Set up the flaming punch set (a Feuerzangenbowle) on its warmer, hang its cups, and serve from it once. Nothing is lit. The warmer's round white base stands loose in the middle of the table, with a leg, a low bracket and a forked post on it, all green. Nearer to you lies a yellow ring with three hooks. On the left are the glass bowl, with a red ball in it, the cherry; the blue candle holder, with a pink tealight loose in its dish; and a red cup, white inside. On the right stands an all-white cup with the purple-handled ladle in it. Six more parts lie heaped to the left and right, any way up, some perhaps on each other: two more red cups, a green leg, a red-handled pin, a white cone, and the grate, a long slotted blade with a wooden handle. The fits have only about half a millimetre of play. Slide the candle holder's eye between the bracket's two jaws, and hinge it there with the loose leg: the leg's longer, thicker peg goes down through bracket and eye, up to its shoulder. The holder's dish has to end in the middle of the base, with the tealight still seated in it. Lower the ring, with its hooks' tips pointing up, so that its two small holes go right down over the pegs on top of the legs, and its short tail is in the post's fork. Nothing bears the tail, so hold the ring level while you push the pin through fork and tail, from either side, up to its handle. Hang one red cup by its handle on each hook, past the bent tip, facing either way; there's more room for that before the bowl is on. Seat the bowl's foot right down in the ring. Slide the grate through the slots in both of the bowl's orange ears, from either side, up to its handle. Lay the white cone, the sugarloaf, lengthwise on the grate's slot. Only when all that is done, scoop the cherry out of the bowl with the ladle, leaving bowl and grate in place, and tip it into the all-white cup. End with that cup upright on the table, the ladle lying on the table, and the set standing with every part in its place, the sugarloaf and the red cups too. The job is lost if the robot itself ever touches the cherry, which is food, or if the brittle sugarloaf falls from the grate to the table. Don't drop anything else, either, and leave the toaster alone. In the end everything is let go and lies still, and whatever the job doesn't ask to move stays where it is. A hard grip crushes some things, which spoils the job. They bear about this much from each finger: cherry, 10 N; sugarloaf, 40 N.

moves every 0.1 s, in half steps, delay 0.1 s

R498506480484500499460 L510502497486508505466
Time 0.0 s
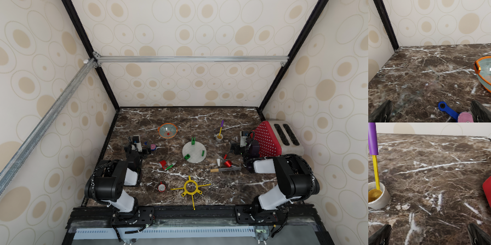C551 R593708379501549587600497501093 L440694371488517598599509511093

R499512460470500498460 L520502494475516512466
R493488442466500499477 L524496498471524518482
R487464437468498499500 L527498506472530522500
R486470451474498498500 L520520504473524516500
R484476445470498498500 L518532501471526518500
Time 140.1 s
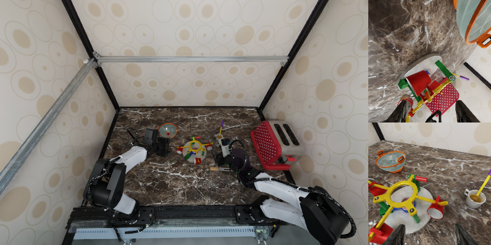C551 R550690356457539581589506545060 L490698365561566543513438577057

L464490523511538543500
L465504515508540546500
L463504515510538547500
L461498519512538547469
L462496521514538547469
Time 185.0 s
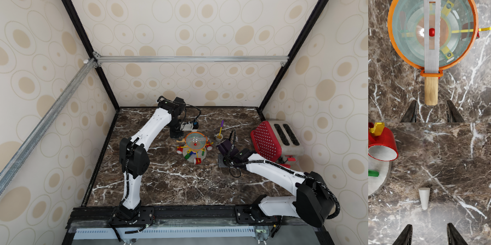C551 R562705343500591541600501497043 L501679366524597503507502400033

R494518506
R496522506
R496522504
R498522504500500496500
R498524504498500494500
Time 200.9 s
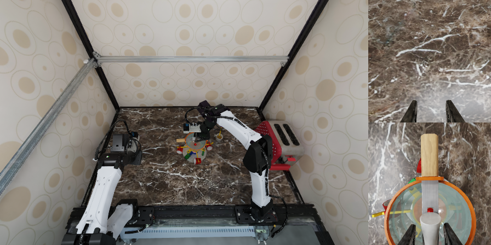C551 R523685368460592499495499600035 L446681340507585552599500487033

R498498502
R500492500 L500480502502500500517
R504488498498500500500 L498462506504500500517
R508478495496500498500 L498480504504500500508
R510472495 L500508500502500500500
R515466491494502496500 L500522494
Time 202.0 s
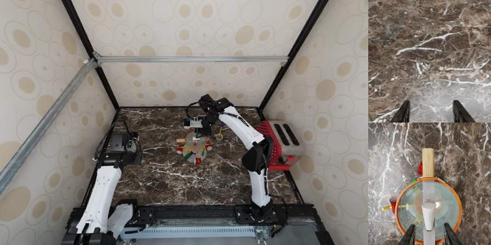C551 R523674369458591502496496600035 L446681340507586551599500488050

R555494534495532518500
R559498531493534517500
R559482539500540522500
R552472544504544528500
R553478542502548530500
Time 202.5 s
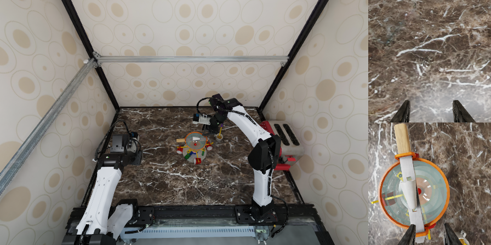C551 R533678374455589504512502599035 L446681340507585552599500488050

R554482546503550532500
R554482552505552532500
R550484552505552532500
R546480553505552532500
R546478553505552534500
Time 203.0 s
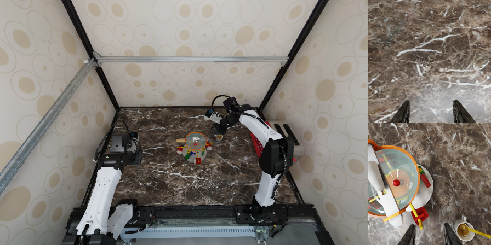C551 R546682380448584515541509591035 L446681340507585553599500488050

R550476552505554532500
R552476552507554532500
R554476554507552532500
R555476556509552531500
R559480556506550530500
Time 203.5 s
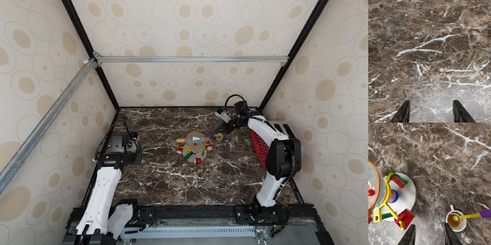C551 R558687388444578530566520572035 L446681340507585553599500488050

R560484551506548528500
R541476541510536521500
R537476535510530519500
R533476534509524515500
R533478532509522515500
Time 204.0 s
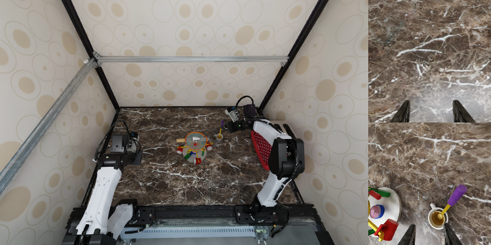C551 R569691395446572543581530551035 L446681340507585553599500488050

R532482530509520513500
R526490524507518511500
R518494523505512510500
R514496521505510508500
R512502521504510506500
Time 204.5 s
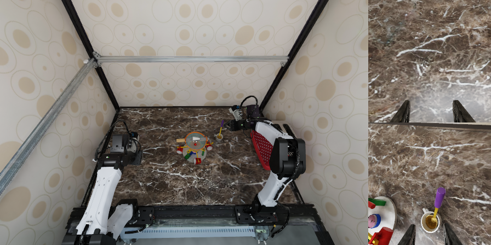C551 R573691398447569549584533544035 L446681340507585553599500488050

R514504523502510506500
R516504523502510506500
R516502519502508506500
R513496517504508504500
R509488515506506504500
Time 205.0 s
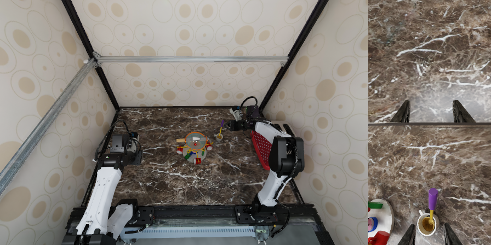C551 R574693400447569549584535540035 L446681340507585553599500488050

R507488515508504503500
R507488513506504504500
R507488513506504504500
R507490509504504504500
R504492506
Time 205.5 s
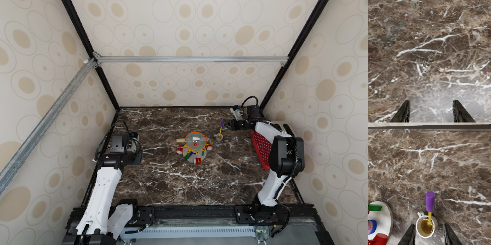C551 R575693401448568551585535540035 L446681340507585553599500488050

R500496502
hold
hold
hold
hold
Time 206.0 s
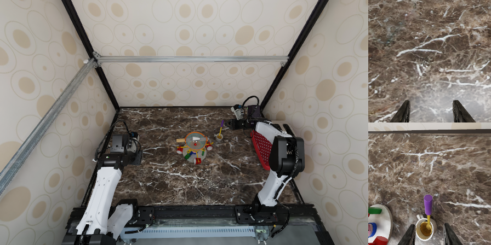C551 R576692402448567553585536539035 L446681340507585553599500488050

hold
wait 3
R489508511
R479514520502500498500
R476520524
R472526526
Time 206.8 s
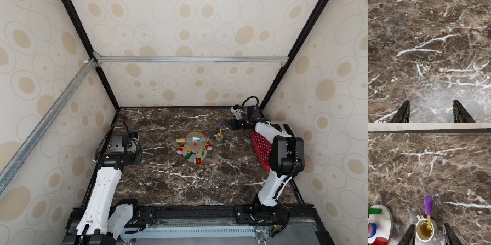C551 R575693402447566553585536539035 L446681340507585553599500488050

R478524528
R486518527
R490514529
R490510527504502496500
R490510527
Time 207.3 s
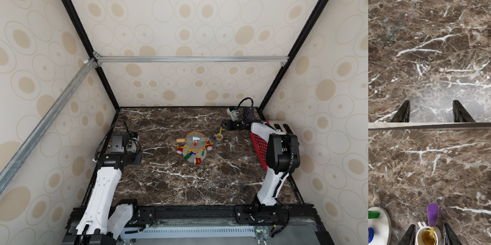C551 R571698404446567551584537540035 L446681340507585553599500488050

R490510527
R492508525
R494504521
R496500520
R497498518
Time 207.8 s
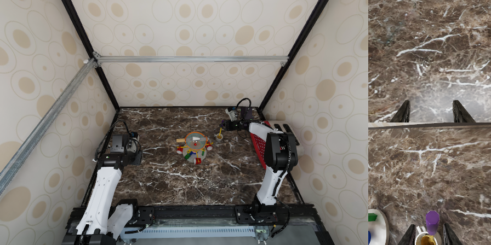C551 R569700405446567551584537540035 L446681340507585553599500488050

R497498518
R497498518
R497498516
R499500514
R501502508
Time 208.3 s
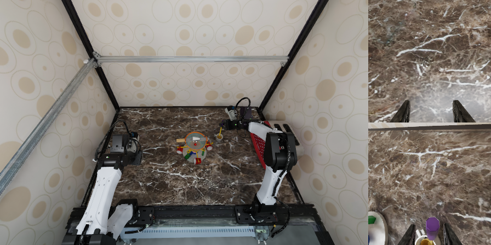C551 R569699407447567552584536540035 L446681340507585553599500488050

R502502504
hold
hold
hold
hold
R500500500498500500473
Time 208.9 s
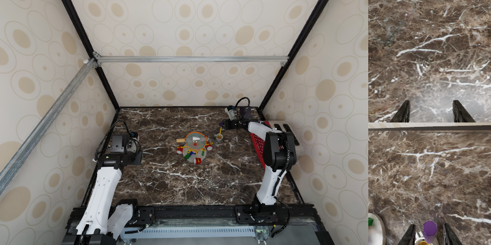C551 R569699408448567553585535539035 L446681340507585553599500488050

R500500500498500500473
R500500500498500500487
hold
R500502496
R500502496
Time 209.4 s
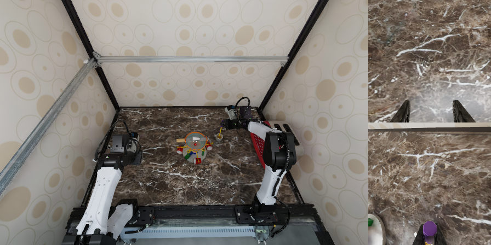C551 R569699408448567553585535540012 L446681340507585553599500488050

hold
hold
hold
hold
hold
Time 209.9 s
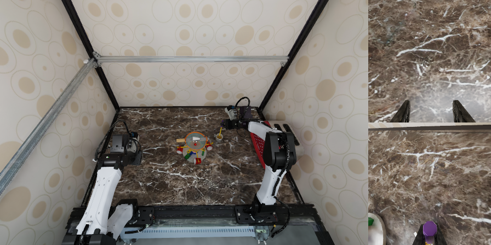C551 R569699408448568552585535539012 L446681340507585553599500488050

hold
R500496498
R500492496498500500500
R500486496
R500480496
R500474498
R500470496
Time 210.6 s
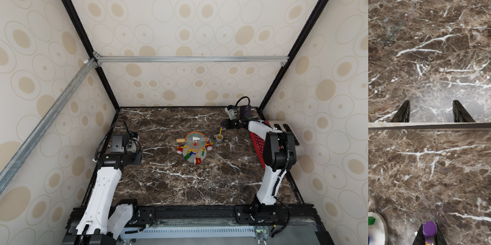C551 R569699407448569551585536538012 L446681340507585553599500487050

R500464496
R500458496
R500450496502498500500
R500444494
R491418491516496497500
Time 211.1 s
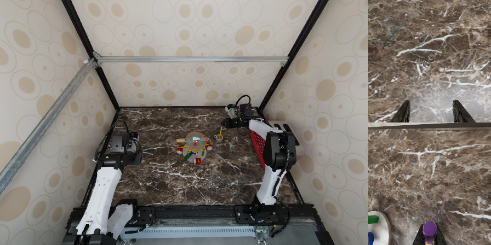C551 R569696407448570550585537538012 L446681340507585553599500488050

R485398485527492492500
R469370466541484489500
R458360449549478486500
R455372435553476484500
R455386435553476482500
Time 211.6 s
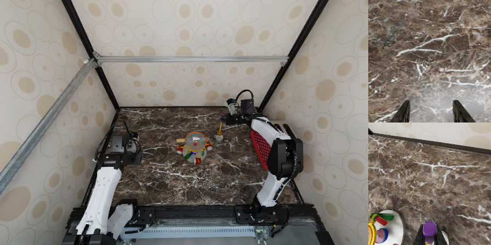C551 R563678402447564556583527548012 L446681340507585553599500487050

R459400443555476482500
R464404449555478482500
R466406451557478481500
R466406453557478481500
R466406453559478483500
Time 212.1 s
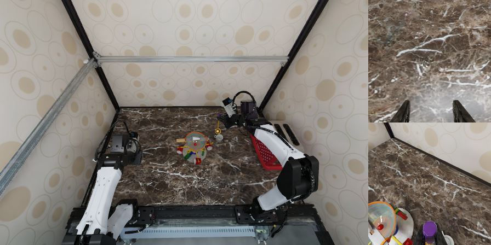C551 R553661390443552563575504565012 L446681340507585553599500487050

R466408453559478483500
R466414451561480483500
R462416447563480483500
R459428443563482483500
R457434441563482485500
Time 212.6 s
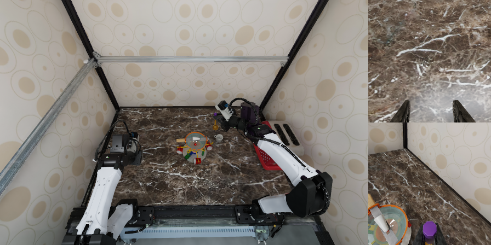C551 R544647379436538567563476574012 L446681340507585553599500487050

R475450460549490490500
R475460460552490492500
R468468454554490492500
R473474460546492492500
R470472454550490494500
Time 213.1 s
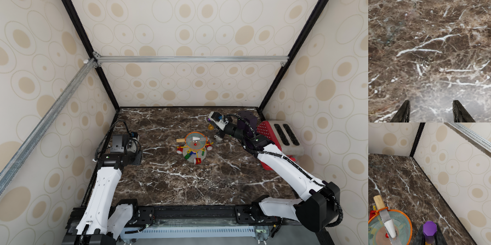C551 R535644368430527566551454573012 L446681340507585553599500487050

R470474454554492496500
R477480458548494496500
R474488456546492496500
R477490458546494498500
R474498454544494499500
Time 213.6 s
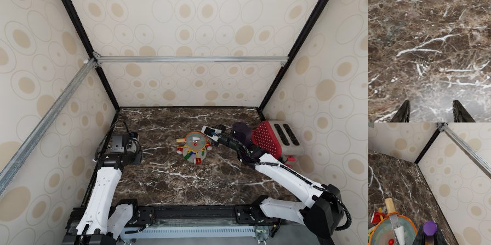C551 R527647359425518564541438567012 L446681340507585553599500487050

R472504450540492499500
R472502452540492499500
R474504452538494499500
R486490469532498503500
R492488477529500506500
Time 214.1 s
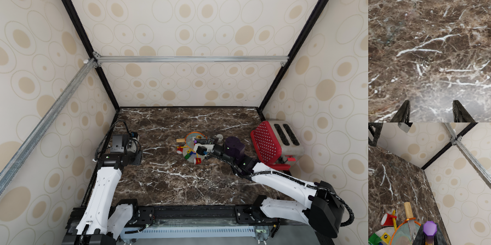C551 R518656347420515558530426561012 L446681340507585553599500487050

R495488482527500506500
R490498477522498504500
R490502479520498502500
R497496488516502503500
R502498494514502503500
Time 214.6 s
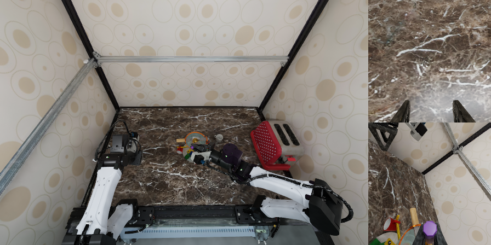C551 R515658342417511555527422556012 L446681340507585553599500487050

R504500498512504505500
R504506498510502503500
R504508496510502503500
R504504496510502503500
R502502494510502503500
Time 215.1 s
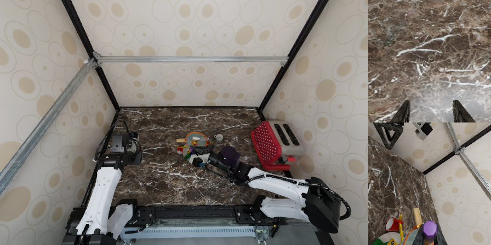C551 R513661341417511555526420554012 L446681340507585553599500487050

R504500496508502503500
R506496500508502505500
R508492501508504505500
R508492501508504505500
R508490501508504505500
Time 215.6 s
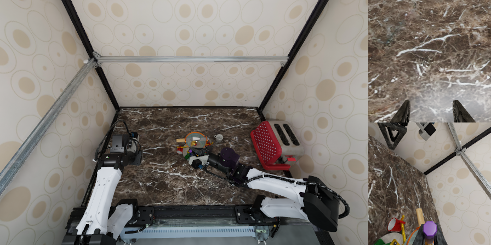C551 R513663340417511555525420554012 L446681340507585553599500487050

R508492499508502503500
R506492500506502504500
R504488500506502504500
R504488500
R504492500
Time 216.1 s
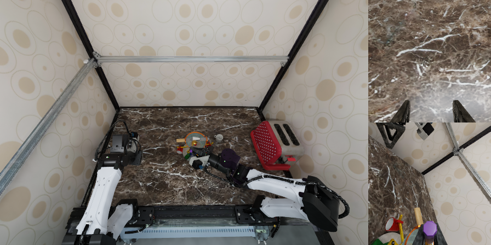C551 R513663340418508556527419552012 L446681340507585553599500487050

R502494500
R502496498
hold
hold
hold
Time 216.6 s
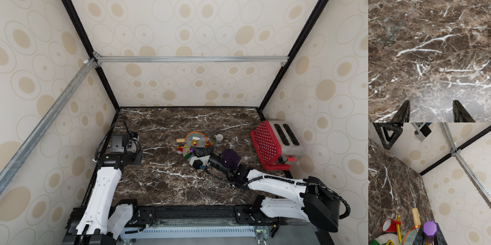C551 R514661340418506556528418550012 L446681340507585553599500487050

hold
R500504500
R500510502500498502500
R500514504502498504500
R500526504
R498534506
R496538504
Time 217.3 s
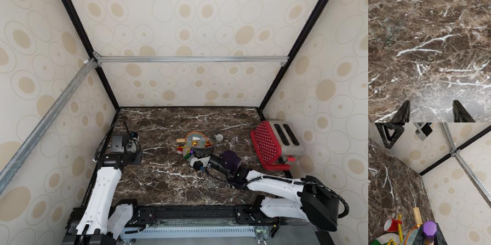C551 R514664340418506556529418550012 L446681340507585553599500487050

R496536504
R496538504502496502500
R496542502502496500500
R497532510
R495520518
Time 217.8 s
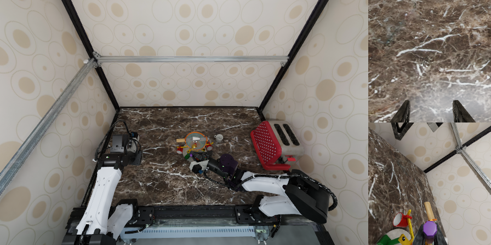C551 R514674340418508556527418551012 L446681340507585553599500487050

R496508524
R496506526
R494508529502496502500
R492508531500496500500
R488500531
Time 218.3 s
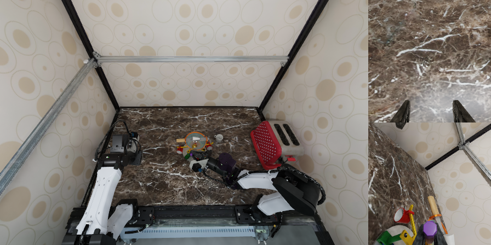C551 R515679345418509557526418551012 L446681340507585553599500487050

R484490529502496504500
R486490527504494504500
R488494527504494504500
R492496527502496504500
R494498525
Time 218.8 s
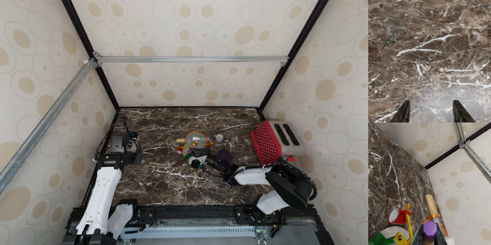C551 R514679349418509556526418551012 L446681340507585553599500487050

R500502520
R503504518
R505504516
R507506513
R511512511500498498500
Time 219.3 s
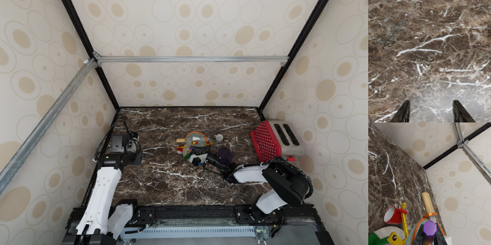C551 R515679352418507556527418551012 L446681340507585553599500487050

R513518509
R512528495494500494500
R509536483491498493500
R510548475479498488500
R514556473467500483500
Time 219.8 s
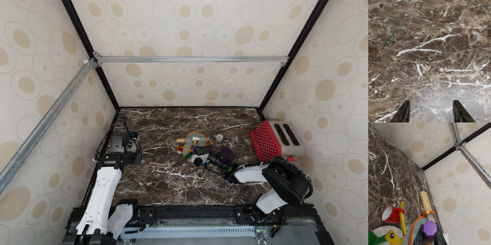C551 R516679351417505555527418550012 L446681340507585553599500487050

R514550477458500479500
R515544481452502478500
R513534489448502478500
R508520497448504482500
R506514500448502482500
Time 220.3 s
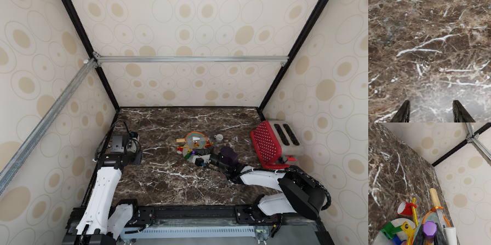C551 R518679348417519553522424562012 L446681340507585553599500487050

R506510500449502484500
R506508498449500484500
R506506496449500484500
R506504496449498486500
R506502494449498486500
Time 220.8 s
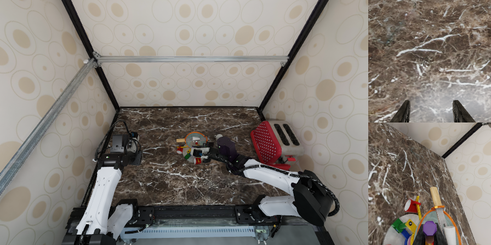C551 R517675349420536548518438576012 L446681340507585553599500487050

R506500496449498486500
R504502496447498486500
R502506498447498486500
R502510496445498484500
R502506498445498486500
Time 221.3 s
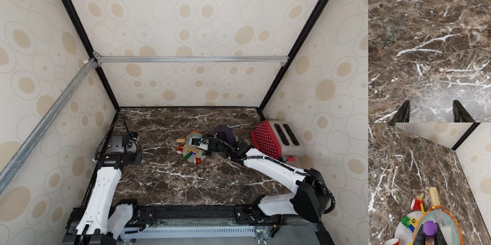C551 R517669352423550540515454588012 L446681340507585553599500487050

R502502500445498486500
R500502504447498488500
R500504506449498488500
R500506504453498490500
R502506504455498490500
